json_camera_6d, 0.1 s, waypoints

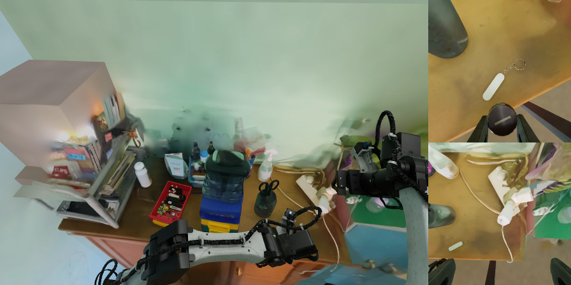R 413 131 614, 5 29 96, 100 5 -7, 94. L 224 336 700, 34 25 91, 85 32 -41, 29. Camera 831, 0 -70 -71
{"right": {"position": [0.413, 0.131, 0.614], "rotation": [0.068, -0.956, 0.286, 0.996, 0.050, -0.067], "gripper": 0.094}, "left": {"position": [0.224, 0.336, 0.700], "rotation": [0.397, -0.912, 0.106, 0.853, 0.324, -0.409], "gripper": 0.029}}

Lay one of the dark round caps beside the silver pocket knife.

{"right": {"position": [0.413, 0.131, 0.614], "rotation": [0.067, -0.956, 0.286, 0.997, 0.050, -0.067], "gripper": 0.094}, "left": {"position": [0.282, 0.311, 0.748], "rotation": [0.471, -0.882, 0.033, 0.776, 0.396, -0.490], "gripper": 0.000}}
